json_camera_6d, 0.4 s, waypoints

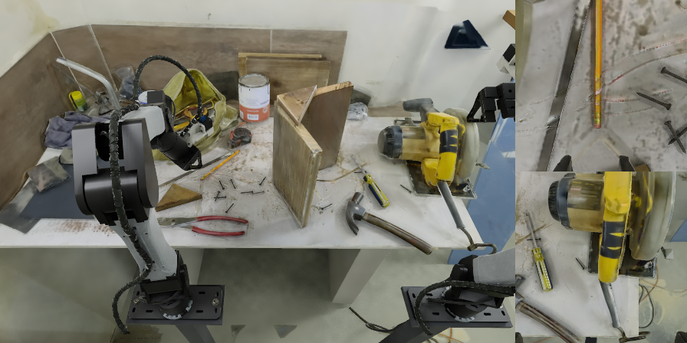R 483 -109 622, 1 20 98, 100 0 -1, 93. L -175 -25 855, 29 34 89, 74 52 -44, 29. Camera 724, -1 -64 -77
{"right": {"position": [0.483, -0.109, 0.622], "rotation": [-0.002, -0.981, 0.195, 1.000, -0.004, -0.008], "gripper": 0.093}, "left": {"position": [-0.175, -0.025, 0.855], "rotation": [0.610, -0.786, 0.098, 0.735, 0.516, -0.439], "gripper": 0.029}}

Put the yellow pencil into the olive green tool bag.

{"right": {"position": [0.483, -0.109, 0.622], "rotation": [-0.002, -0.981, 0.195, 1.000, -0.004, -0.007], "gripper": 0.093}, "left": {"position": [-0.158, 0.000, 0.913], "rotation": [0.655, -0.752, 0.080, 0.690, 0.550, -0.470], "gripper": 0.028}}
